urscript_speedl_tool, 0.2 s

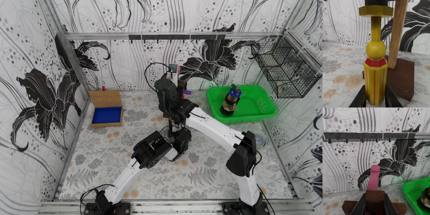R 57 538 605, 22 10 97, 98 1 -22, 25. L 61 861 599, -25 3 97, 97 -1 26, 24. Camera 919, 0 78 63, 100 0 0

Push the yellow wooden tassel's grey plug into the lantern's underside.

speedl(in_tool([0.000, 0.000, 0.000, 0.00, 0.00, 0.00]), a=5) # right
rq_move(255) # right
speedl(in_tool([0.000, -0.002, 0.001, 0.00, -0.01, 0.02]), a=5) # left
rq_move(255) # left
